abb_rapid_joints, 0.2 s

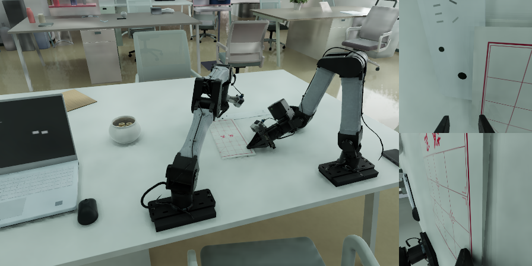R joints 34 104 26 34 -37 60, 230 -34 14, 15 82 -55, -10 -55 -83, 0. L joints -34 158 155 -71 -9 63, 493 9 42, 30 -2 -95, -95 10 -31, 31. Camera -555 434 631, 81 -26 -53, -30 -95 1
T_ROB_R: MoveAbsJ [33.6,103.7,25.9,34.1,-36.5,60.1], vmax, fine, tool0;
T_ROB_R: g_MoveTo 0.0;
T_ROB_L: MoveAbsJ [-33.9,158.3,155.1,-71.5,-8.8,63.0], vmax, fine, tool0;
T_ROB_L: g_MoveTo 30.6;

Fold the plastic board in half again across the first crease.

T_ROB_R: MoveAbsJ [33.8,103.8,25.9,32.5,-36.0,59.8], vmax, fine, tool0;
T_ROB_L: MoveAbsJ [-34.0,157.4,154.4,-71.1,-8.8,63.0], vmax, fine, tool0;
T_ROB_L: g_MoveTo 29.9;
